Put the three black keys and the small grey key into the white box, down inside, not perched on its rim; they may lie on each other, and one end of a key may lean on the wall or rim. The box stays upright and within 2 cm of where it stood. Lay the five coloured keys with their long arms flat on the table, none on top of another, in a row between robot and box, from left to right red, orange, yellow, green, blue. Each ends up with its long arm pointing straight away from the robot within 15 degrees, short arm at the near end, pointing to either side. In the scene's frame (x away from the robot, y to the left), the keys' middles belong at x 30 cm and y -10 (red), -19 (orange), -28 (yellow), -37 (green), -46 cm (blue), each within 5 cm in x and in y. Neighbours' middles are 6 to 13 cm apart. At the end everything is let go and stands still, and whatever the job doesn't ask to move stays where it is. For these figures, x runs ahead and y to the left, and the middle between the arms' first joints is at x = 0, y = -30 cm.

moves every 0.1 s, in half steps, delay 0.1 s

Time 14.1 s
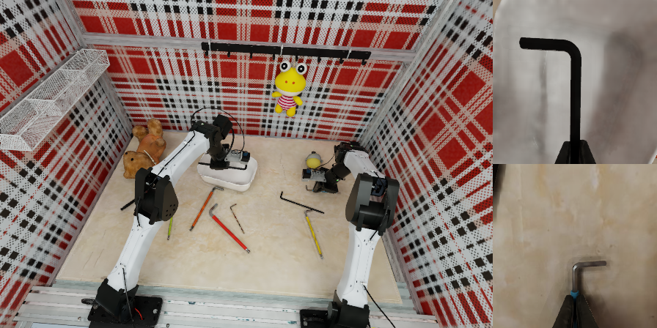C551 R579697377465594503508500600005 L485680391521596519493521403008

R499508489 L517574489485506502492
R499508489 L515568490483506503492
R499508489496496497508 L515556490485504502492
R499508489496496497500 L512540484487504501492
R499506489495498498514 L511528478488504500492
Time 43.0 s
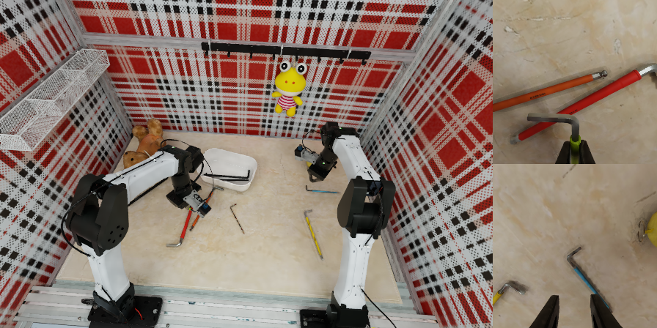C551 R576677379493599508565499576031 L454683345499599490437492422007

R590512480482530485500 L566490470511530496493
R569512480483524486500 L552488474510526497493
R545510477484548493500 L552490474511526496493
R516508480486574496500 L553492473512528498493
R503504485488588500500 L560492471514530497493
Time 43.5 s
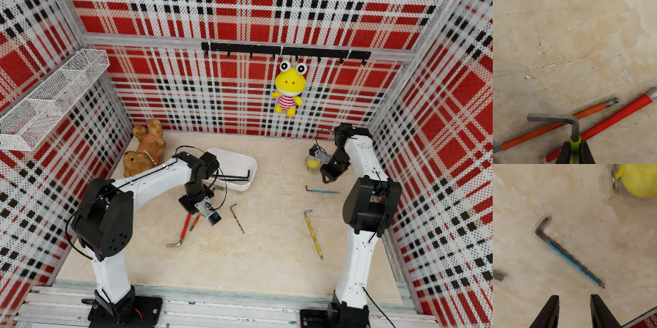C551 R587678378497600505578499563031 L464684342500600494427495432007

R501504486490600499500 L575494465515534498493
R501504486490608499500 L574496468515534498493
R501506486490606499500 L566498475513532499493
R499506487490610499500 L569500476513532499493
R499506487490614499500 L573504480514534501493
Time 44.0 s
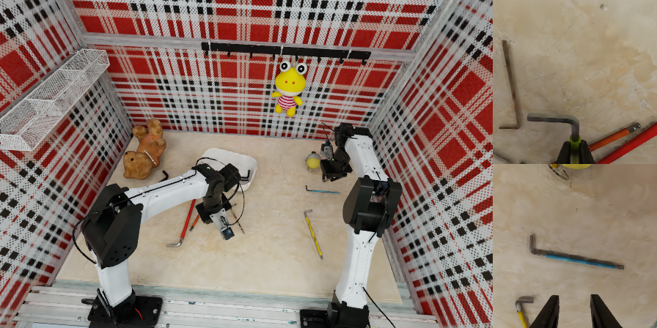C551 R587678377498600505600502509031 L480684335500600501414501449007

R499506487491608500500 L573506483514532501493
R500506488491612500500 L576508481514534504493
R499506487491614500500 L576508481514534504493
R499506487491608500500 L573506483514532504493
R499506487491612500500 L572506478514534504493
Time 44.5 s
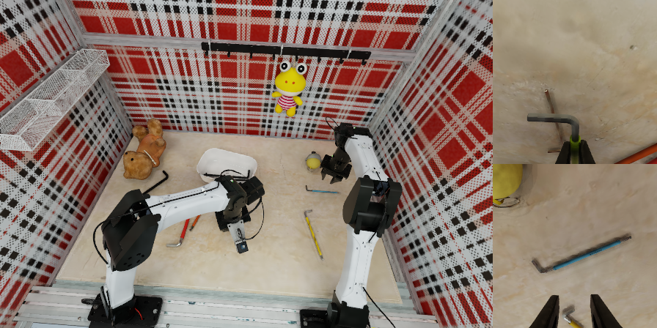C551 R587678377498600505584504446031 L496685329500600508405503469007

R498506488491614500500 L572506478514534504493
R499506487491610500500 L570506482512534505493
R498506488491618500500 L567522481513532507493
R498506488491630500500 L561538482511532508493
R500506488491608500500 L540536485509524509493
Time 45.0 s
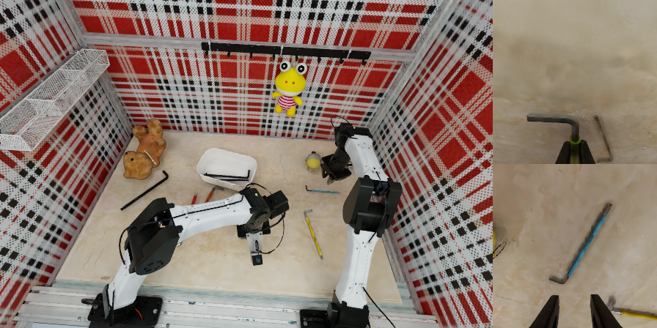C551 R586678377498600505531505405031 L512688325501599514401503490007

R500506488490572499500 L524540494507516505493
R500506488492540498500 L513538502507510501493
R500506488491520496500 L508532507506506499493
R499506487491510496500 L500534504504504503493
R499506487491506496500 L496530500502504503493
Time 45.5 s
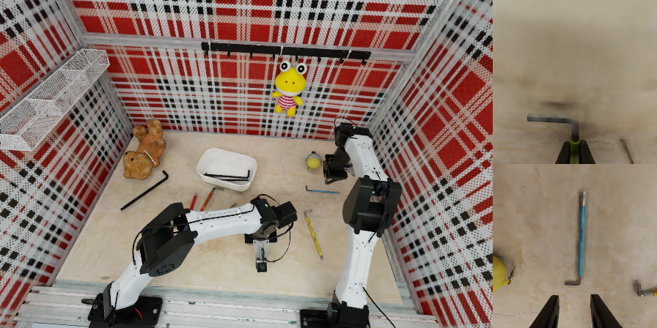C551 R586678378498600505495505400031 L517695323501599517400502497007

R499506487491504496500 L493524499502504503493
R500506488493502495500 L492516498
R502504492493500495500 L492514498
R503502494495500496500 L492512498
R504500495 L491512496500504504493
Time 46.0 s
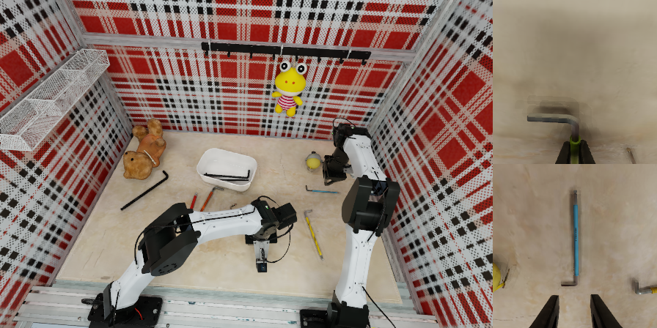C551 R585679376499600502492502400031 L517697324502598518400502498007

R504500495 L491510496
L496506497
L496504497501502502506
hold
L499500498500500500514
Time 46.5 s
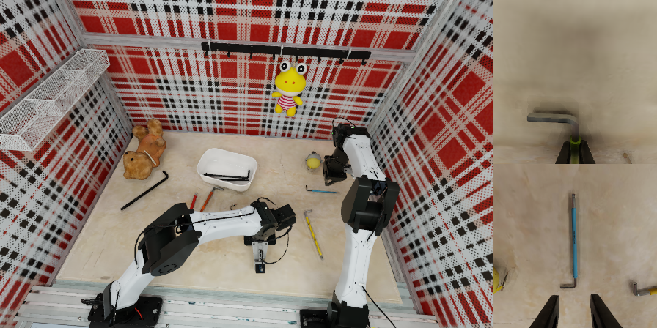C551 R586679376500600501492501400031 L516698323500598518400500499007

L502498499500500500507
L503496501500500500518
L502492499500500500512
L501466497500500500509
L500438496
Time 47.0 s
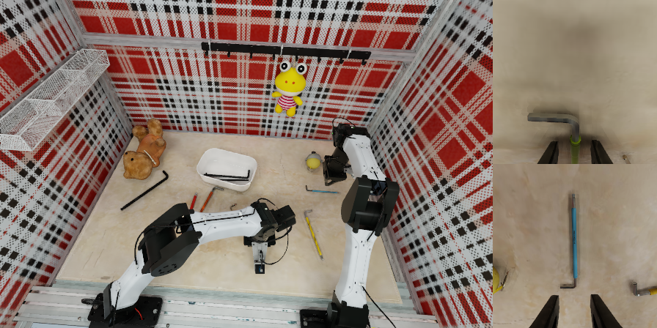C551 R586679376500600501492501400031 L516699323500598518400500499029

L487416510496490497500
L474404523494480494500
L466412526492478493500
L453422542489468492500
L447434552487462489500
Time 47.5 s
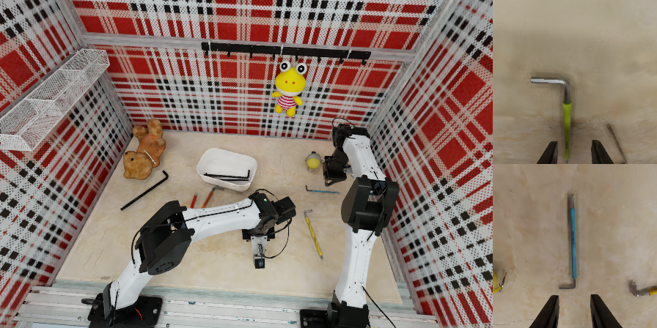C551 R586679376500600500492500400031 L512689327497599515400499492029

L455448543488466491500
L454450541487466489500
L463450537489468488500
L467448535489468488500
L478452526491476489500
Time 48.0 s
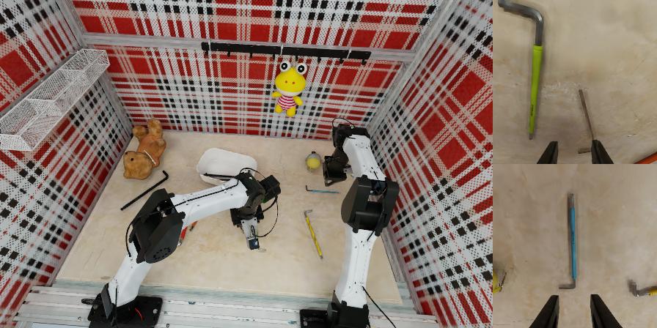C551 R586679376500600500492500400031 L503687335496600508403498474029

L480454522492478490500
L481462515492480490500
L483464514492480493500
L481468515492482493500
L485468515493484492500
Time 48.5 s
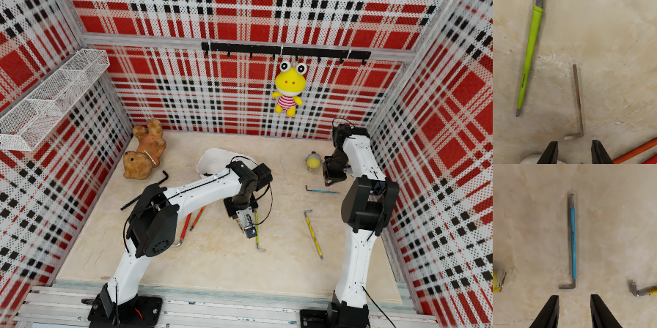C551 R586679376500600500492500400031 L499683340497600505407499463029

L485478510493484495500
L485480510493486495500
L488480511493486495500
L490484510493486495500
L491488505494488497500
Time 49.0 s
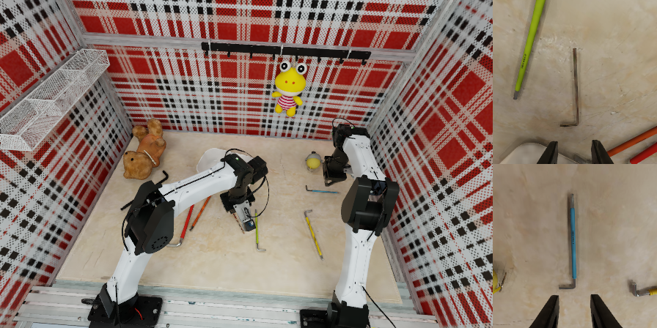C551 R586679376500600500492500400031 L497680343498600504409500458029

L496492500494492497500
L496494497494494497500
L497494499494494497500
L497494499495494496500
L497494499495494496500
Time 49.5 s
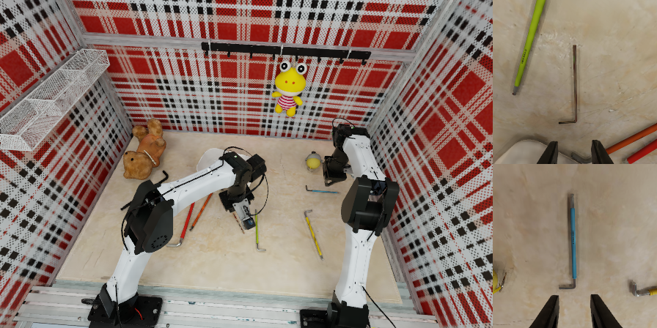C551 R586679376500600500492500400031 L496680344498600503410500456029

L498494501496494497500
L500496500
L502496499
hold
hold
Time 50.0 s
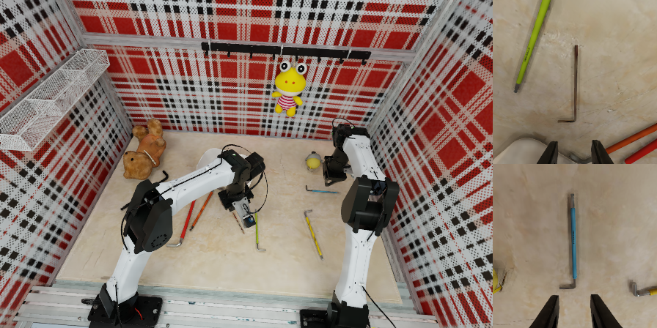C551 R586679376500600501492501400031 L496679344500600501411500454029

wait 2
R501528502 L501532502
R501558502 L499562503
R502568503 L499578503
R504564511 L501582506
R504558520511498499500 L509576511504500495500
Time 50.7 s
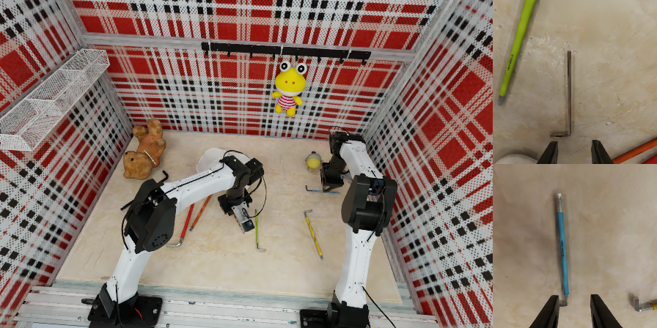C551 R585688374499600497492497400031 L495686343498600499411498454029

R503552519509498500500 L510564513506500494500
R503544517507498501500 L509554511506500494500
R503530519508498498500 L509540511504500495500
R502528512 L506532510
R501526506 L504524507
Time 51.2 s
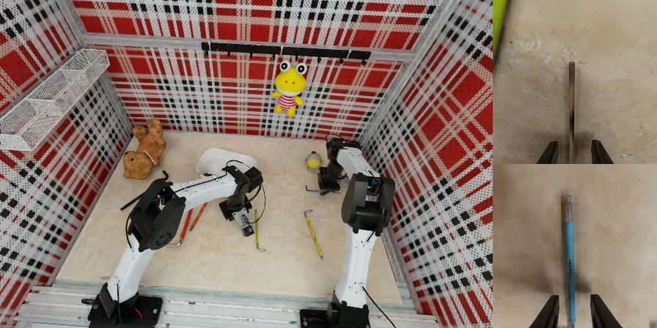C551 R585696375500600501493501400031 L496697343499600500411499453029

R503522505 L499522503
R503518505 L498518501
R503518501 L497516499
R502516499497500499494 L497514499500500500494
R503516496496500500494 L496512500500500500494
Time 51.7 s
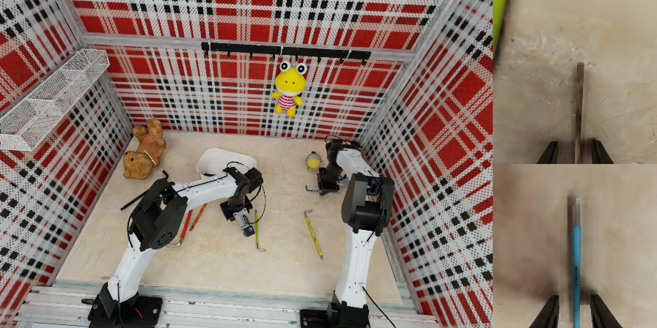C551 R586698376500600503493503400030 L496698344500600501412501453028

R503516496496500500492 L495512498500500500493
R501516497 L495512498
R501516497496500500488 L497510499
R501516497496500500490 L497510499
R501514497497500499489 L497510499500500500488
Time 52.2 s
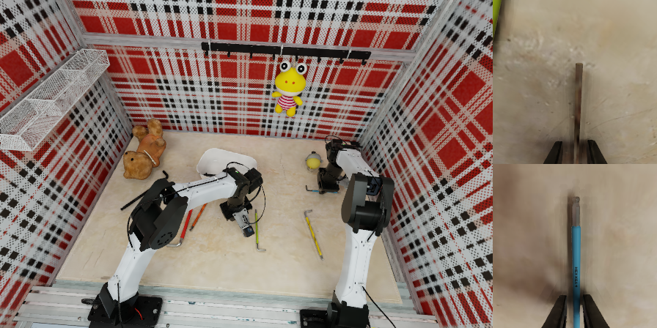C551 R585698376500600502493502400015 L496699344500600501412500453021

R500512500497500499494 L497510499500500500488
R501510502498500501493 L500510500500500500484
R503506501500500500495 L502510499500502500490
R502484499 L502508499
R501462497 L502506499
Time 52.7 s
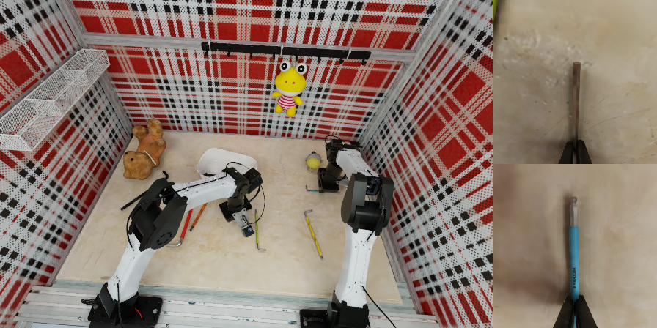C551 R585698376500600502494502400005 L496699344500600501412500453004

R501424497 L500484500
R501388497 L500464500
R500404496 L500434500
R499436487 L500412500
R498470476491500500496 L503398501
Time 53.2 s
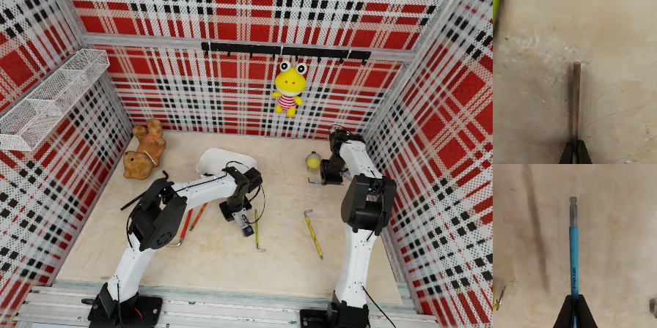C551 R586687379500600504494504400005 L496697344499600500412499453004

R498476480 L498416497
R500476491 L493420492
R501482493 L493422492
R500486496 L498416497
R501486497 L499418498504500495497
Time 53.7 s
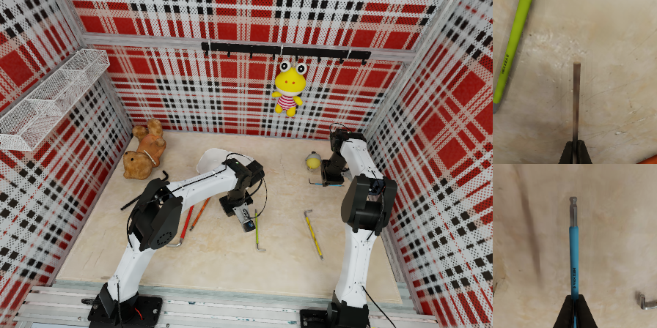C551 R585685376499600500494500400005 L496689344498600499412498453004

R501486502 L498424497
R502488503 L495428496
R502488503 L498426497504502495497
R501492502 L499428498506502494497
R501492502 L499426498506500494497
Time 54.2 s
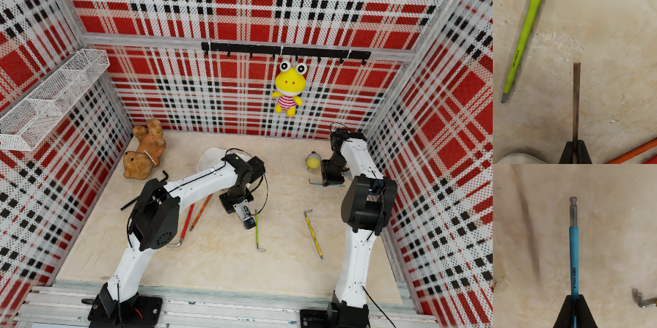C551 R585685376499600499494499400005 L496684344498600498412497453003

R501492502 L498432497506500494497
R501494502 L499436498506500494497
R501494502 L499442498506502494497
R501494502 L499442498506502494497
R501494502 L500444500506502494497
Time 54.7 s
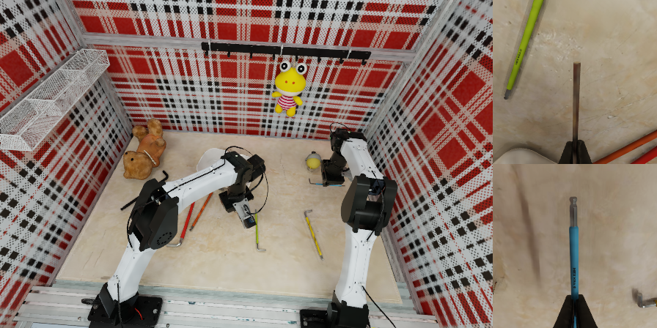C551 R585685376500600500494500400005 L496683344497600498412497453003

R501494502 L500444500506500494497
L500450500506500494497
L499466498504500495497
L499488498
L499504498
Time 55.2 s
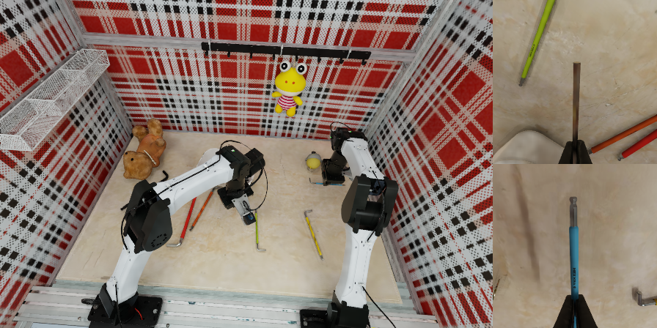C551 R586684376500600500494500400005 L496675344501600501412501453003

L500510500
L501510502
L501510502
L503510501
L503510501
L501510502
L501510502
L503508501
L503508501
R500502500502460499496 L491506530503488498497
R500502500502418499496 L482502558510476497497
R500502500502414499496 L480498564511474496497
R499502498499398498496 L476492577514466492497
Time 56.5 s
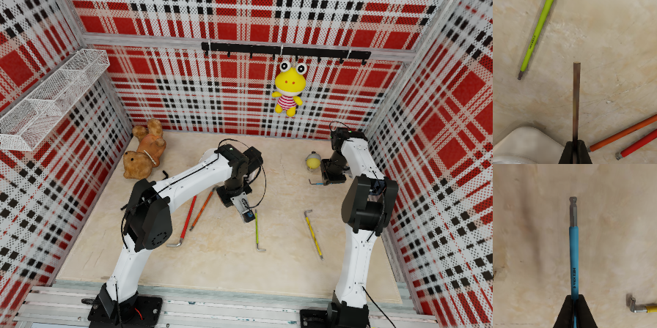C551 R586684376500600501513501401005 L494675348501600502414502449003

R500502496499384498496 L477490582517464493497
R500502496499396498496 L482490570513468495497
R477506476499418498496 L481492572513468495497
R454508455497438499496 L480492571513468495497
R441508443498452501496 L478492572515468494497
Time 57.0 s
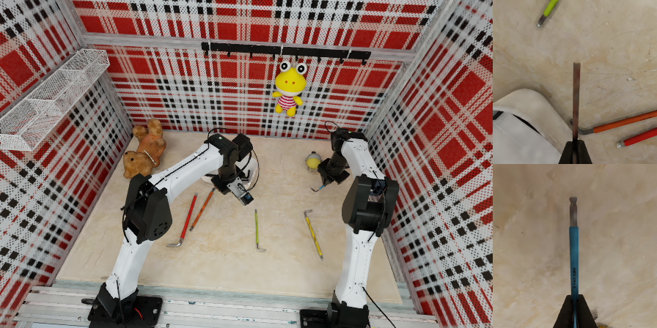C551 R586684374500600500565500424005 L490674361505599509426510433003

R428502453503456501496 L476490575514466492497
R425506459507460501496 L475490578514464492497
R431510458505464502496 L478490576514466492497
R432514455505464502496 L476492577513464490497
R434512455505464502496 L476492575513464490497
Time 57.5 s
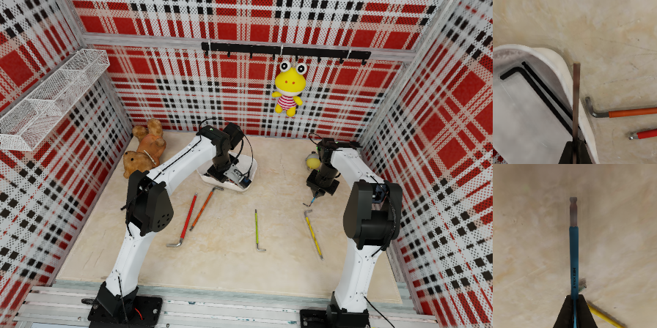C551 R572684361500600499583500444005 L486674374508598516442518421004

R434512455504466503496 L477490574515466490497
R431512454504466503496 L478506572511468491497
R430514452504466503496 L479520569507468492497
R432516448501466502496 L482530567505470493497
R431514447501466502496 L486550544501478497497
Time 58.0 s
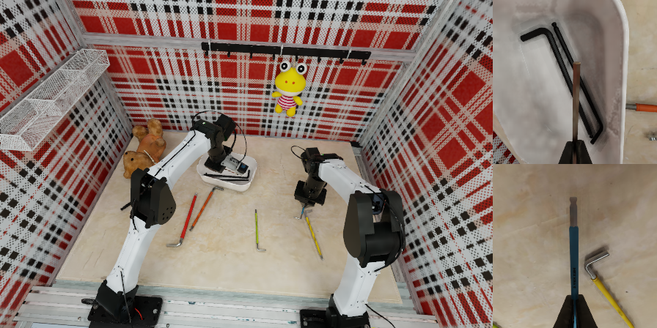C551 R559685351500600500593500464005 L481675387510597522459524412004

R431514447501466502496 L492562523497486502497
R435516445501468502496 L500564512495492503497
R437530448501470502496 L502564508495494503497
R442546452499472503496 L501564506493496504497
R458544466498480501496 L500544504
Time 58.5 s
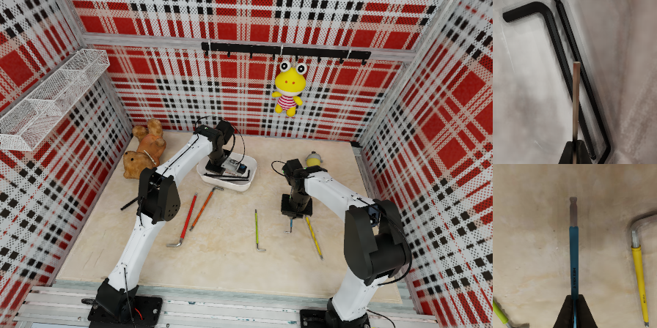C551 R547687340499600501599501486005 L480687391507598519465520408003

R474548482499488503496 L503530505497498504497
R485550494501494502496 L502516508499498503497
R491550496 L503506510
R494548494 L500506504
R494542494
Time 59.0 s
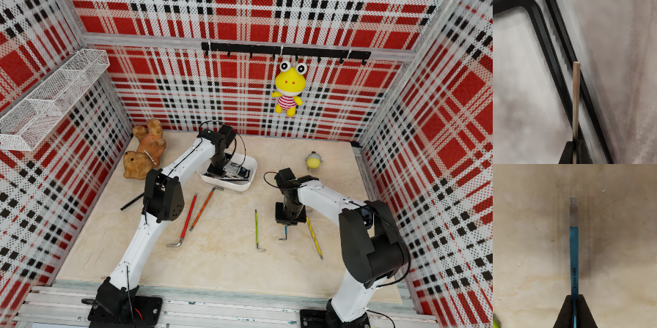C551 R543693337499600502600501493005 L480693392506598517465518408003

R495540491494498501496
R495536487493498499496
R497534486493498499496
R497532483490500499496 L498502501501498502514
R497532483490498499496 L498502501501498502508
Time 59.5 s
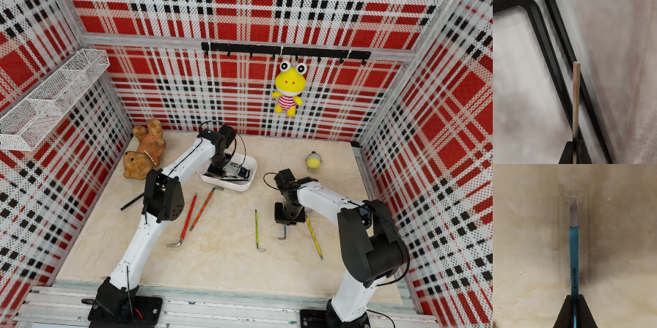C551 R542694338498600505600502493005 L480693392506598517465518408004

R497532483490498499496 L498500501501498502516
R498528485492500498496 L498498501501498502508
R497516490496500500509 L497470499503500498506
R496504497 L498444497507500496500
R497502499499500503514 L492416493510498494500
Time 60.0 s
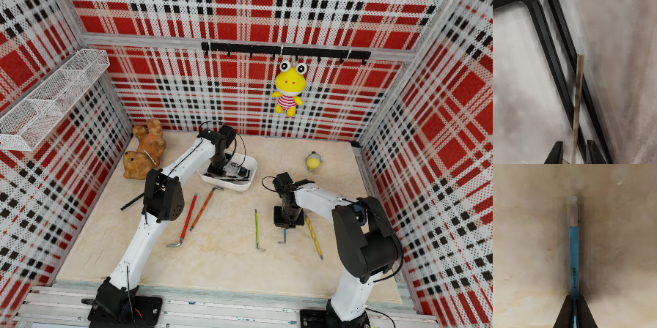C551 R543698336499600501600501494005 L480693392505598517466518408021

R497502499499500503509 L488386491514496492500
L485358494518494488500
L488374500518494488500
R499498498500500500514 L459408493509482491514
R502496499500500500514 L431446483498472492514
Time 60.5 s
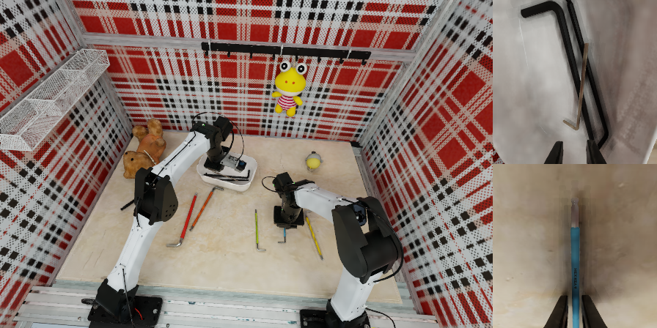C551 R542698336498600501600502494018 L478679391508597523469524408024

R503494498499500498509 L428464485493470492508
R505474497 L422460488497464490500
R505454497 L428450490499462487500
R506448499 L442448486499468487500
R519424510499496498500 L444446490502466487500
